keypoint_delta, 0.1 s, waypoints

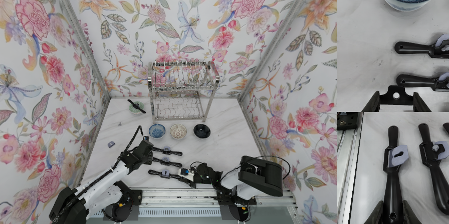R 76 874 213, -84 52 15, 17 -2 99, 26. L -120 813 318, 13 87 48, 99 -6 -16, 43. Camera 887, 1 78 63, 100 -1 0

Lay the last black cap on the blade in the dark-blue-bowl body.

R500501499506501525498502475 L517495475491483527515484520
